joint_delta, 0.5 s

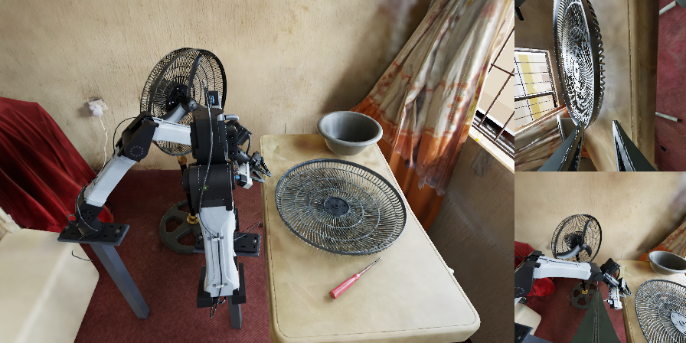R joints 11 16 83 -78 0 2, 45 -221 393, 96 20 -18, 19 -98 -3, 0. L joints -58 137 109 -17 35 114, 243 -334 79, -17 -79 -59, 3 59 -81, 39. Camera -529 -380 749, 77 7 -64, 9 -100 0

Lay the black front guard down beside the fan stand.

L499496494501464495501
